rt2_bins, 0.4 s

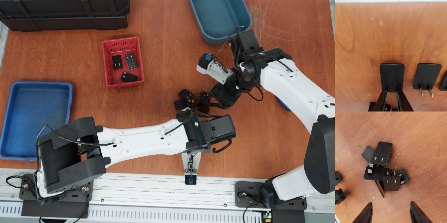R 274 -138 66, -4 39 -92, 77 -57 -28, 52. L 145 -72 35, 13 -11 -99, 0 99 -11, 15. Camera 8 4 855, 26 -1 -96, 4 -100 2

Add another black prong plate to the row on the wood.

0 128 128 128 128 128 128 114 128 128 128 128 128 128 231
